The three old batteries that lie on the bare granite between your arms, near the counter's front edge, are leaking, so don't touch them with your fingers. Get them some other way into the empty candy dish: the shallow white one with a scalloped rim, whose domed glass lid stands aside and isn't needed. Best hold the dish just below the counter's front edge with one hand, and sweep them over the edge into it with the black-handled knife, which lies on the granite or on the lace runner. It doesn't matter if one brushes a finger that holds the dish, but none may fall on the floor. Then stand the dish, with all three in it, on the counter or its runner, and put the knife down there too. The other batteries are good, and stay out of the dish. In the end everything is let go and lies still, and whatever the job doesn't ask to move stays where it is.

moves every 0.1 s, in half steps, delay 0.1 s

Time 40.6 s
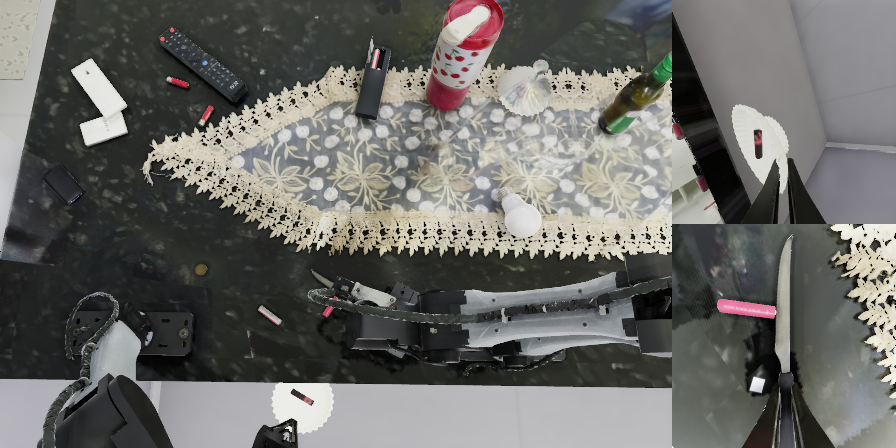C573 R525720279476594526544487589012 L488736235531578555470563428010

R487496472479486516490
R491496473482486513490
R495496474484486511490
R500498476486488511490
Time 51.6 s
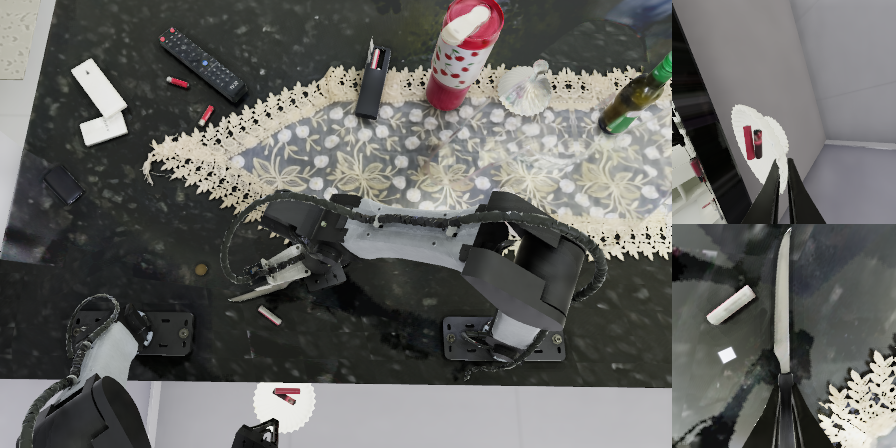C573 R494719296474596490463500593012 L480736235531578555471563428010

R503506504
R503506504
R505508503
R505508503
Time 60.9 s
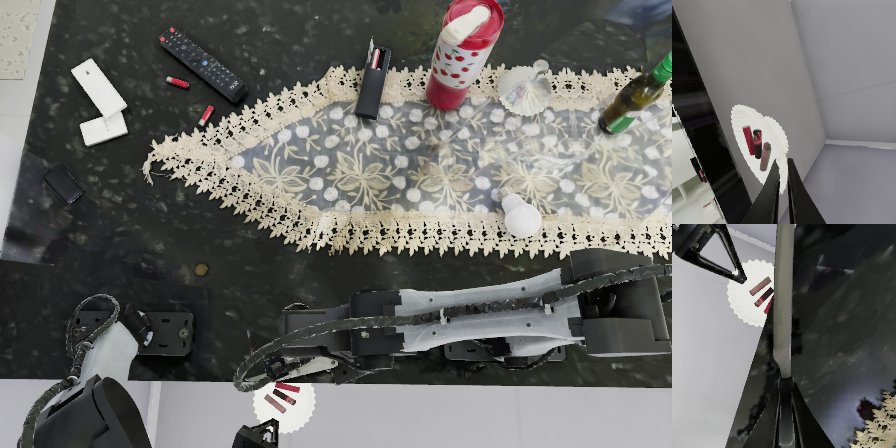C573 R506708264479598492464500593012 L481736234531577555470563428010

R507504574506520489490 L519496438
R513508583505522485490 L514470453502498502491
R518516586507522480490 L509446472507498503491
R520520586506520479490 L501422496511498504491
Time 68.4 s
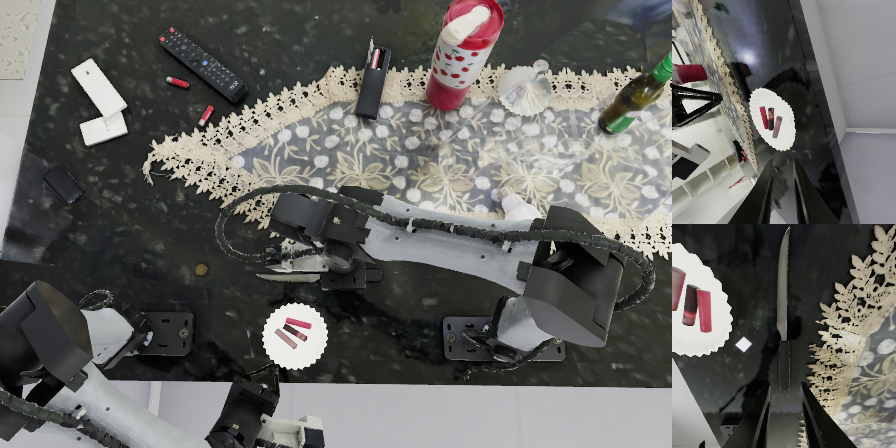C573 R508705295494600500495500600031 L481707255526573563467568434022

R494494501 L514472497502502487500
L510480500502502491500
L507488505503502495500
L505494503
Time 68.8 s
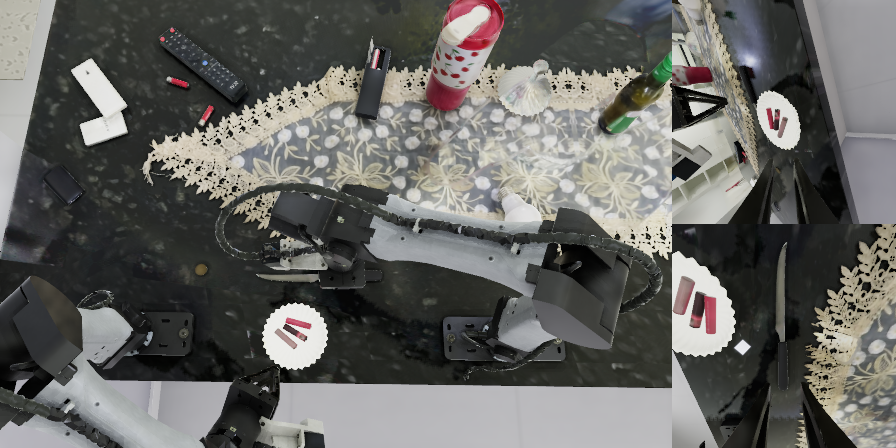C573 R507704296492600501495499600031 L482703254529573562470569434022

L504498501
hold
hold
hold
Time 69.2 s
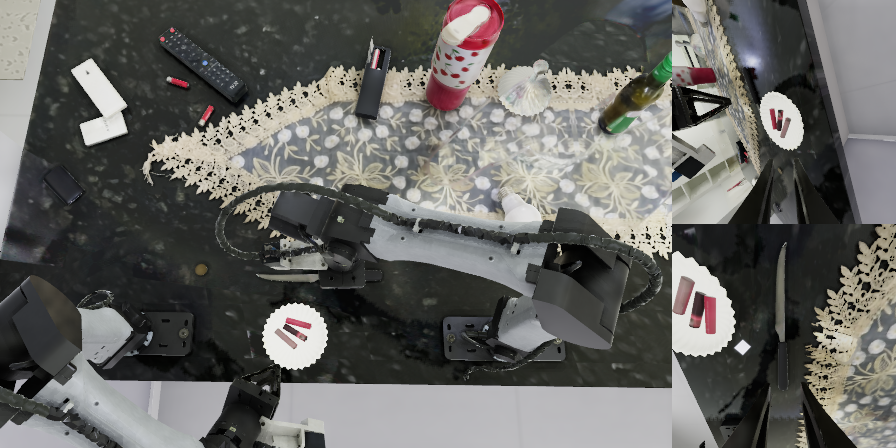C573 R507704296492600501495499600031 L483703255530571563470570435022

hold
hold
hold
hold
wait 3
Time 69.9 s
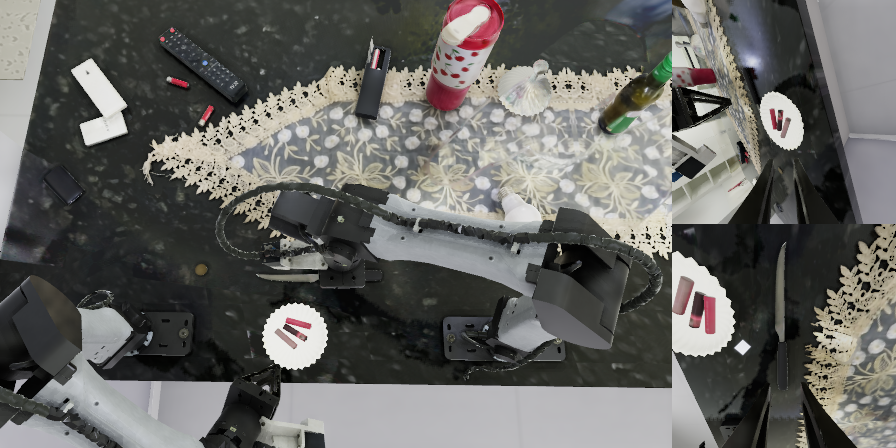C573 R507704296492600501495499600031 L483703255530571563470570435022

hold
hold
hold
hold
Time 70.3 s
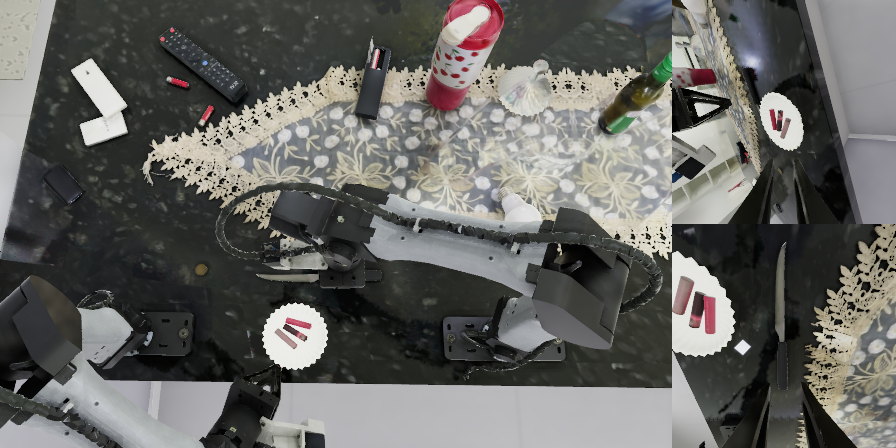C573 R507704296492600501495499600031 L483703255531571563470570435022

done
